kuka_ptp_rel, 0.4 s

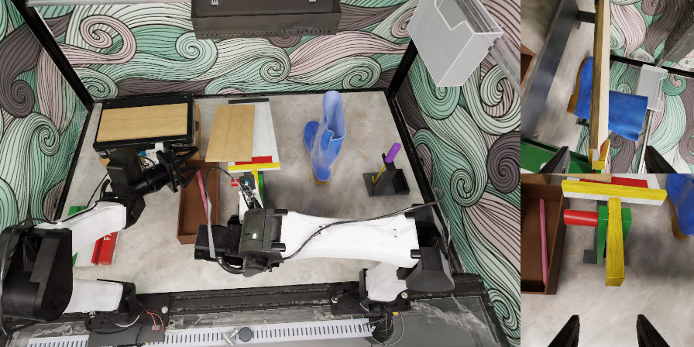R joints 81 92 82 -73 41 73, 154 -22 209, 67 -2 -74, 6 -99 8, 46. L joints -10 81 30 33 42 -87, 344 130 179, 59 -78 -21, 25 -7 96, 58. Camera -124 -23 853, 52 -2 -85, -5 -100 -1

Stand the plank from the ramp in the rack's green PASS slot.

R: PTP_REL {A1 -0.38, A2 -0.35, A3 -2.89, A4 3.10, A5 -0.06, A6 -0.85}
R: GRIP(45.3)
